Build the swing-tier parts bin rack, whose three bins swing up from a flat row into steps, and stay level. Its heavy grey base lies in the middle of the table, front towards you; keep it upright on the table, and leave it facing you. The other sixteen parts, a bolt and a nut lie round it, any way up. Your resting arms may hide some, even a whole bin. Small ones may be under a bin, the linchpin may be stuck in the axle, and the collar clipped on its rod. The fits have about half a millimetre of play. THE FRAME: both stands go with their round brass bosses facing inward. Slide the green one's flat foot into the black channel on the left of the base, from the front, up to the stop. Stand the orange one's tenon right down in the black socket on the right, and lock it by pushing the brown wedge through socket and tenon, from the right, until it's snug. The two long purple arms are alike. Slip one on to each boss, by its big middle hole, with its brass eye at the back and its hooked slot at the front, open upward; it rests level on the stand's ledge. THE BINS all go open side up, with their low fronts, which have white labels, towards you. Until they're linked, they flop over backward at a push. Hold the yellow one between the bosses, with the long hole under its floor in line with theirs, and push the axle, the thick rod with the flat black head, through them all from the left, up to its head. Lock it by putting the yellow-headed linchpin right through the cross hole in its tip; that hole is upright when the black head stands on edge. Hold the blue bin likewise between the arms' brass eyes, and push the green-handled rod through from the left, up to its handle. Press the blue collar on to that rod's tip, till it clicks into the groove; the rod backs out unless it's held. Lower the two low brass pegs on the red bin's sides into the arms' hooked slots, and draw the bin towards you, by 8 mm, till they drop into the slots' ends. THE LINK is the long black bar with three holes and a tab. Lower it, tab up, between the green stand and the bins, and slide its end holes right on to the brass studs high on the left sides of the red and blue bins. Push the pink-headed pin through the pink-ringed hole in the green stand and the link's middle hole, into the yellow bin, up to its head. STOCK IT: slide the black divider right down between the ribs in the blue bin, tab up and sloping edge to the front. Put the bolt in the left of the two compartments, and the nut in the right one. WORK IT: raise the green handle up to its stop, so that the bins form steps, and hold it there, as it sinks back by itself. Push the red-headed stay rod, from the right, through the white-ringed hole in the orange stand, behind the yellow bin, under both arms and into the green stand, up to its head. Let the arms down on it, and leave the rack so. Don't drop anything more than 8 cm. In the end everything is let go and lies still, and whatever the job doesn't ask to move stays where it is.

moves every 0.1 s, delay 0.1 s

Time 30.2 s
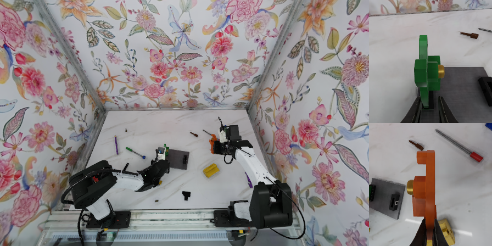C551 R544696363472585546595530503008 L472711358517548586598500481023

R489511529513508483493 L487490482495500505500
R484509527516509483493 L484495485491502508500
R481505528520510483493 L481503488485503512500
R486501525518510486493 L484505490486503511500
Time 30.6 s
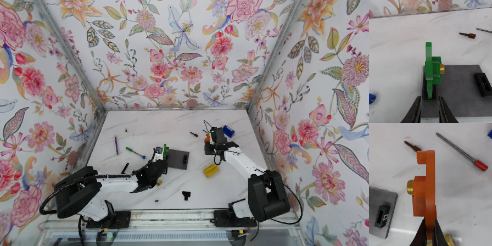C551 R537703368487584552599513503008 L469706354516552584598502480023

R479499521521510488493 L483501489484505510500
R477495519524512488493 L480502485481507511500
R483493517522511491493 L482503486483506510500
R477491511523511493493 L478498486482503506500
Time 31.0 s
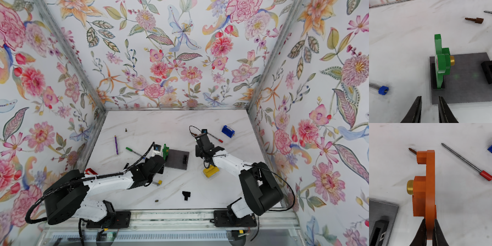C551 R529706370498578562600501502008 L465705352514563576597506477023

R476487508527512494493 L471499484480501504500
R483486508524512495493 L474499487483500502500
R477486500525511497493 L473495488484496498500
R478481496528512499494 L473496489483494495500
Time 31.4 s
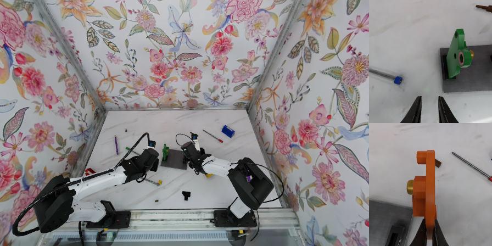C551 R517708369505566575600492500008 L456702351511575565597505478023

R484482497525512500493 L476496491486494495500
R481482489525511502493 L476493490487491492500
R482479486527512504493 L477492487486490491500
R488480487525512504493 L480493488488491491500
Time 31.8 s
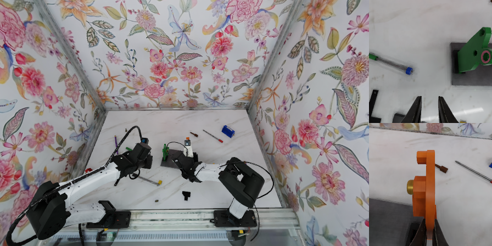C551 R509707365508551586600492496008 L448700350510582557599498486023

R488491483524511505493 L479490487488490490500
R492500482524511506494 L479490484487490489500
R497502485521511506493 L482490485489491490500
R500495491516509506493 L480487492489493486500
